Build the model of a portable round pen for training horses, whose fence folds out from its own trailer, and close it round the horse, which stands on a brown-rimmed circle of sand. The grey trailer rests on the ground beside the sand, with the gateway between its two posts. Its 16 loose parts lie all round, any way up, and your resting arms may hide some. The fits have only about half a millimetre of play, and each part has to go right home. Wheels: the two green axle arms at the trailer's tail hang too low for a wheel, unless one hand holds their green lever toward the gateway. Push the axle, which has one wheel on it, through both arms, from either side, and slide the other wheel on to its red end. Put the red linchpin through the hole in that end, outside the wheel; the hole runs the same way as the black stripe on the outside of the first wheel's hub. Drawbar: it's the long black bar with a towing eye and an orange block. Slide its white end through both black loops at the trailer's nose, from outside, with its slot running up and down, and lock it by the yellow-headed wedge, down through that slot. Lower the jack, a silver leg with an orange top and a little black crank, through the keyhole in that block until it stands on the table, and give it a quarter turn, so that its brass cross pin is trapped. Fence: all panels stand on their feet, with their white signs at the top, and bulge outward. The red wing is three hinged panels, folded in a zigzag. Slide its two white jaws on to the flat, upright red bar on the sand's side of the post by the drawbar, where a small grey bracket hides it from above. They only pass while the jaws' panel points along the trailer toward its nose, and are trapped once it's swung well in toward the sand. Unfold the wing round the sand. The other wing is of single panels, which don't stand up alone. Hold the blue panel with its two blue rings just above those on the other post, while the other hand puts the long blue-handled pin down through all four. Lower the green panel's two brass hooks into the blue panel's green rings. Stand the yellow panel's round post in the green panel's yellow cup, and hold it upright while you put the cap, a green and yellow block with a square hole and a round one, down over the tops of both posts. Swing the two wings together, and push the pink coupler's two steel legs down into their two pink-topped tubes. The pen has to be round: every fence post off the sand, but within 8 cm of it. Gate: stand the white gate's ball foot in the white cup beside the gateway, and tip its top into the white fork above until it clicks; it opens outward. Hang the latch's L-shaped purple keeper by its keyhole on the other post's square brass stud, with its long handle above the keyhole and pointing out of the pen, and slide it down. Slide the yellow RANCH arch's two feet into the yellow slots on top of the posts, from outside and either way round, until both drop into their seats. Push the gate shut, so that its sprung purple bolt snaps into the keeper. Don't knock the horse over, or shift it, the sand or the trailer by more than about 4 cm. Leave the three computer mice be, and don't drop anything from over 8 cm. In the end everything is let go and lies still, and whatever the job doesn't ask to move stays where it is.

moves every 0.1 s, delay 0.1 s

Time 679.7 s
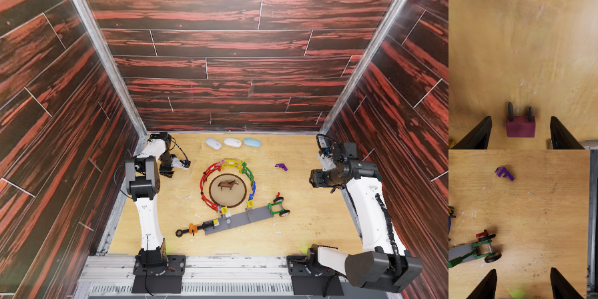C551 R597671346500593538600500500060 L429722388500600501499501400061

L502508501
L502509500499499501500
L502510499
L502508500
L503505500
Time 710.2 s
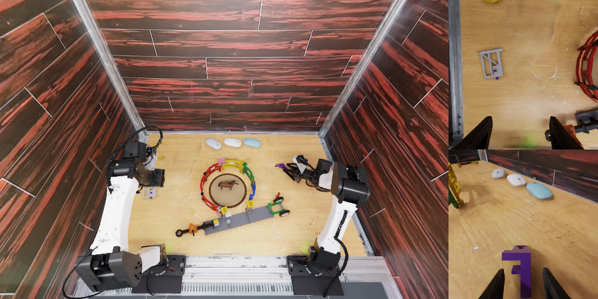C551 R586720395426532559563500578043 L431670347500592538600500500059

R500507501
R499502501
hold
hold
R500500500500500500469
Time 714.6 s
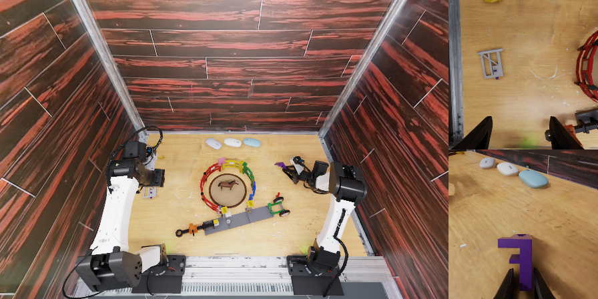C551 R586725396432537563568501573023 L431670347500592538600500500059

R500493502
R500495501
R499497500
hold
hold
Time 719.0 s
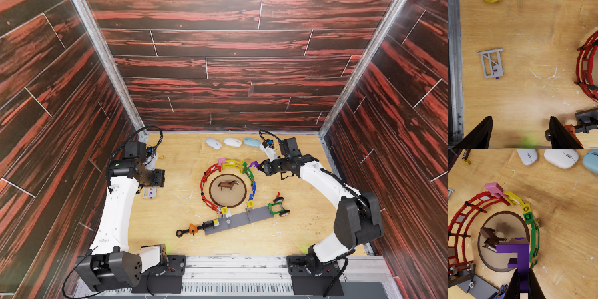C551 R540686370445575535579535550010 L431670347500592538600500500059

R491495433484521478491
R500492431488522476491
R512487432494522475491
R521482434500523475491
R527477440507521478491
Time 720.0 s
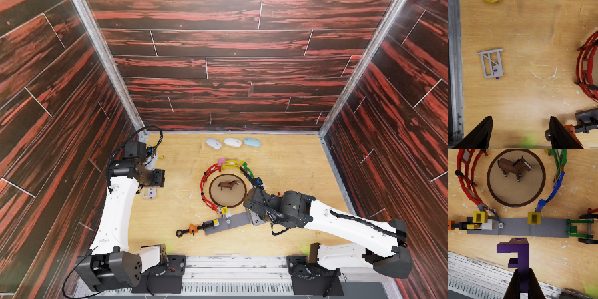C551 R531676316481590540596507529010 L431670347500592538600500500059

R496557510506504500491
R493559512506502501491
R492551514506501501491
R493545517505501500491
R497532520504501498491
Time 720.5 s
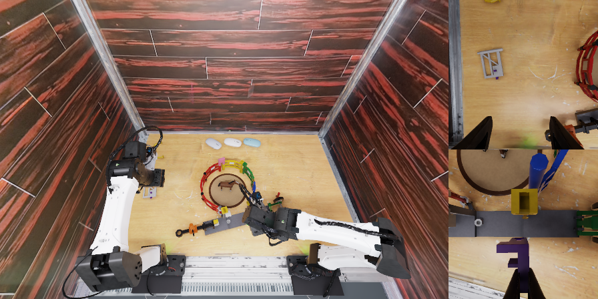C551 R534700315486590541596504526010 L431670347500592538600500500059

R502524520503502496491
R502512516503501496491
R501507510503500496491
R502506506502500496491
R504506506502500495491
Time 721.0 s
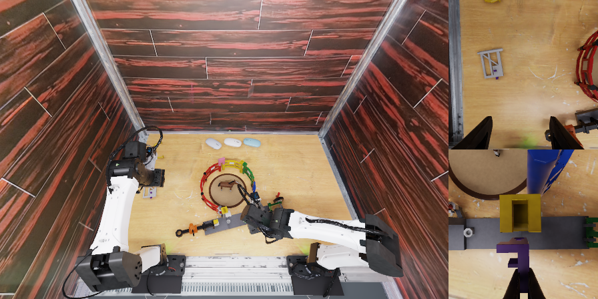C551 R533706319486590542597504525010 L431670347500592538600500500059

R505506505502500495491
R505506505502500495491
R505505505502500495491
R504502504502501497491
R503500503
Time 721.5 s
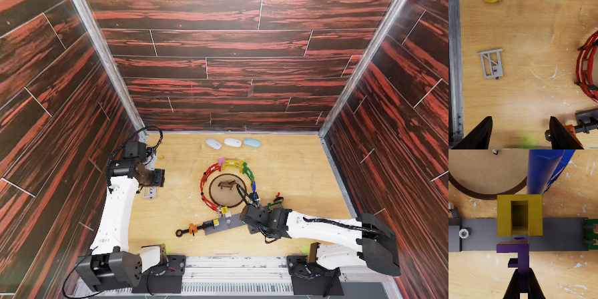C551 R534707320488590543597501525010 L431670347500592538600500500059

R502499502
hold
hold
hold
hold
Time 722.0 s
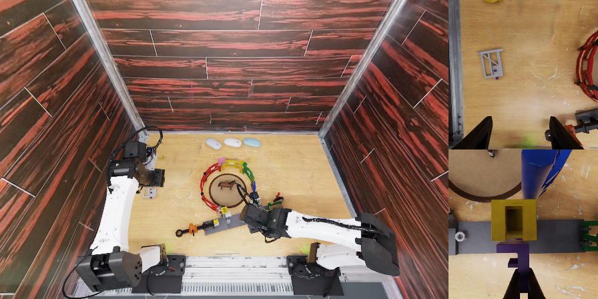C551 R534707321490589544597499525010 L431670347500592538600500500059

R500500501
R499500504
R499500504
R497499504
R496499503
R495499502
R495498502
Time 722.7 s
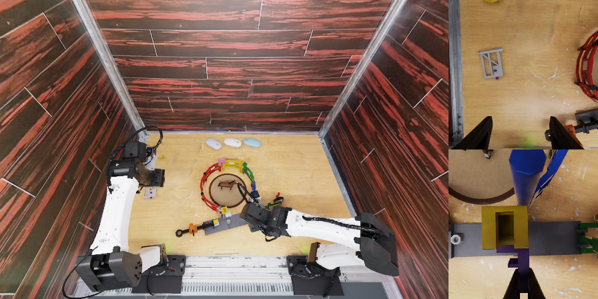C551 R535708322491589544597498524010 L431670347500592538600500500059

R494498502
R494498503
R493498503
R493497503
R493497503
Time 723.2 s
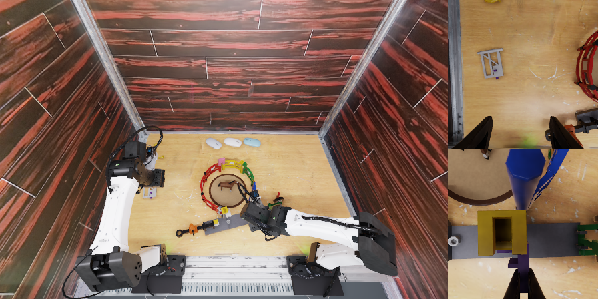C551 R536708323492589544597497524010 L431670347500592538600500500059

R493496503
R492496504
R492495505
R491495506500500503491
R490494507500500504491
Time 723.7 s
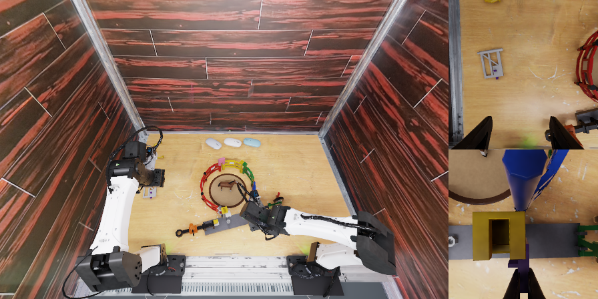C551 R536709323492590543597496525010 L431670347500592538600500500059

R490493507501500504491
R490492506501500504491
R490492506501500504491
R490492506502501504491
R490492506502501504491
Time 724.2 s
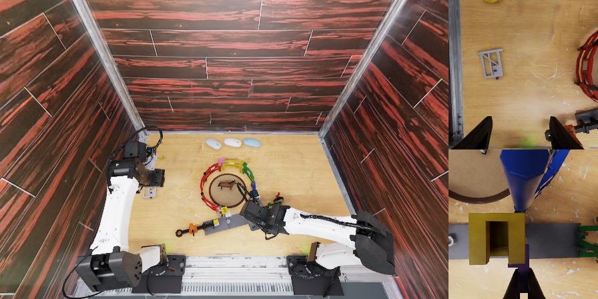C551 R536709323493590542597496525010 L431670347500592538600500500059

R490492506502501504491
R500500500500500500491
R500500500
hold
hold
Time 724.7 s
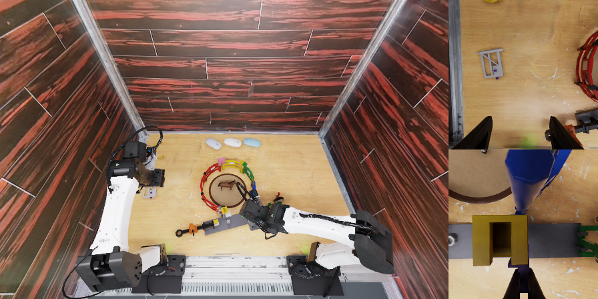C551 R536709323493591541597496525010 L431670347500592538600500500059

R499499498
R498498495501500502491
R498498495
R498496494502501503491
R498495493502501504491
R498495494502501504491
R501496495502501502491
R504499494
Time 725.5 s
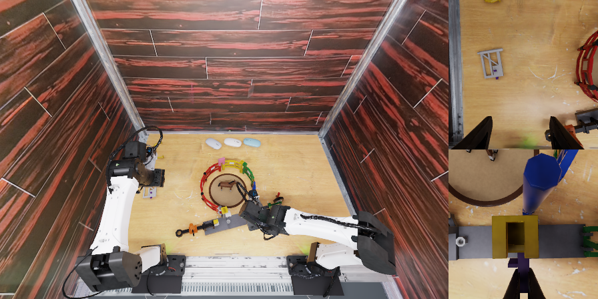C551 R534707323489590543597500524010 L431670347500592538600500500059

R504500494
R504500494
R504500495
R504501495
R504501495
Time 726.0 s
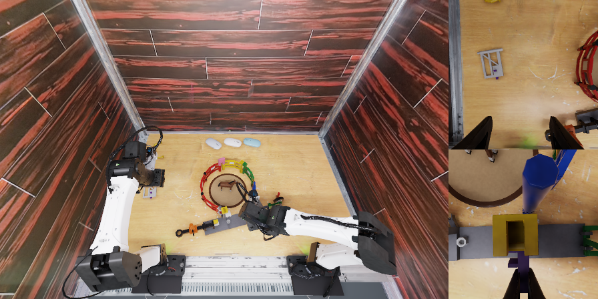C551 R533707322489589544597500524010 L431670347500592538600500500059

R504501496
R506504498
R506506498
R505506498
R504504499
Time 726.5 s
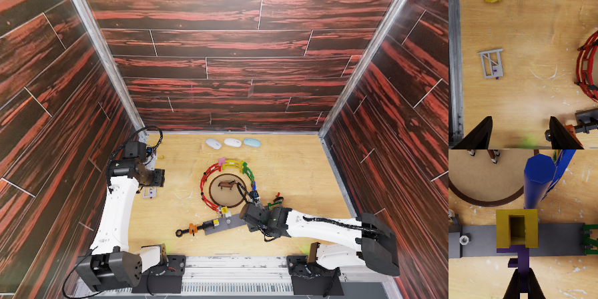C551 R534706322488589545597501524010 L431670347500592538600500500059

R503503499
R503503499
R502502498
R502502498
R502502499
R502502499
R501502499
hold
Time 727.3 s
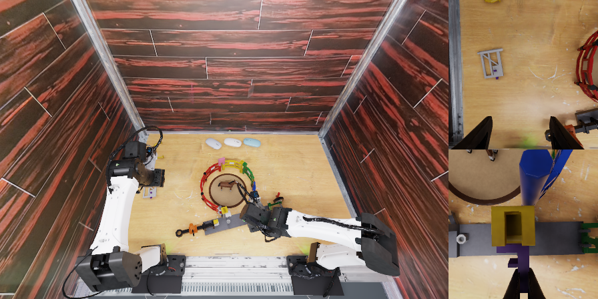C551 R534707321489589544597500524010 L431670347500592538600500500059

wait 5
R499500501
R500501502
R499501502
R498500502499499500491
R498500502
R497499502
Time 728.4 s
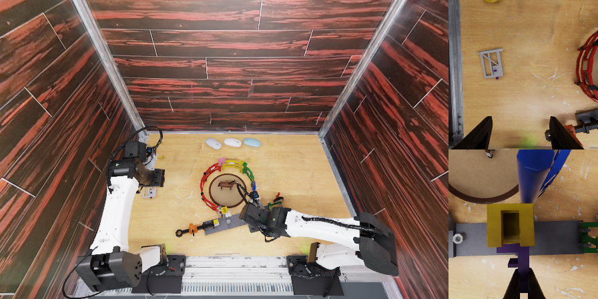C551 R535708321491589544597498524010 L431670347500592538600500500059

R497498501
R496498501
R496498501
R497497501
R497497502
